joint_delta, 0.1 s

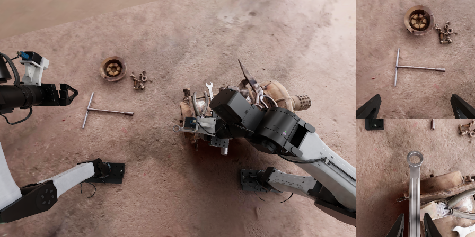R joints 55 89 99 -73 -14 -28, 169 -61 277, 5 50 -86, 100 -6 2, 29. L joints 13 76 98 -83 6 11, 277 427 313, 48 0 -88, 0 -100 0, 95. Camera 82 3 774, 25 3 -97, 5 -100 -2

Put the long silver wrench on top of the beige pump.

R412460496456428380471
